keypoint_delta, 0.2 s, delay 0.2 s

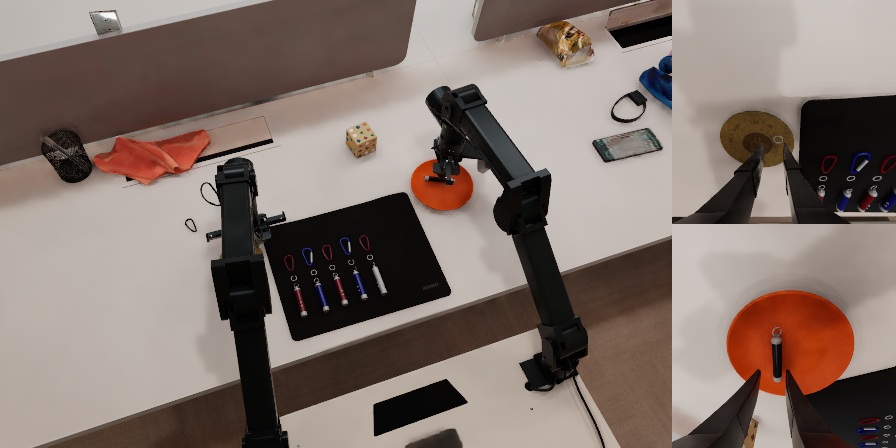R 257 1199 872, -2 100 3, -11 3 -99, 24. L -187 1211 675, -2 100 -1, 95 2 30, 22. Camera 1246, 0 86 52, 100 0 0

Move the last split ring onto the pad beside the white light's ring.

R500500500500500505499500496 L501504501501499494510500498
